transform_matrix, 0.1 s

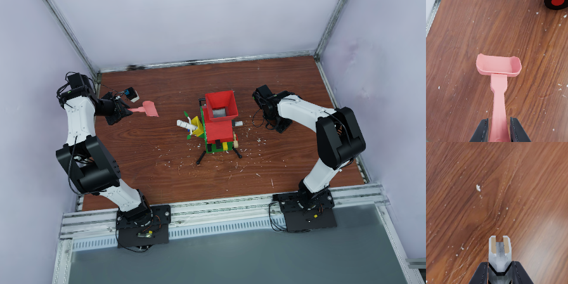R 306 -264 73, 25 -42 -87, -85 -53 1, 20. L 360 334 181, 43 -44 -79, -89 -35 -29, 18. Camera -199 45 936, 46 -2 -89, -9 -100 -2
right matrix: 0.466 -0.849 0.251 0.306 -0.736 -0.529 -0.423 -0.264 0.492 0.013 -0.871 0.073; gripper: 0.020
left matrix: 0.154 -0.892 0.425 0.360 -0.829 -0.351 -0.435 0.334 0.537 -0.285 -0.794 0.181; gripper: 0.018

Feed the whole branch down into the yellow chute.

right matrix: 0.332 -0.931 0.149 0.286 -0.783 -0.360 -0.507 -0.284 0.526 0.051 -0.849 0.056; gripper: 0.018
left matrix: 0.110 -0.935 0.338 0.304 -0.788 -0.289 -0.543 0.309 0.605 -0.207 -0.769 0.174; gripper: 0.000
